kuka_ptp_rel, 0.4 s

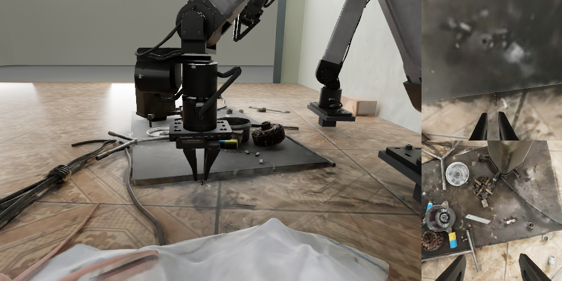R joints -13 75 79 -69 -10 -16, 295 -283 276, 45 9 -89, 11 -99 -4, 63. L joints -8 119 74 -43 5 72, 366 190 15, 1 -8 -100, -99 -17 0, 14. Camera 316 645 218, 7 -95 -30, -100 -7 0

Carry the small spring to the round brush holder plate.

R: GRIP(61.3)
L: PTP_REL {A1 0.09, A2 1.34, A3 -0.46, A4 1.77, A5 -0.03, A6 0.10}
L: GRIP(15.3)
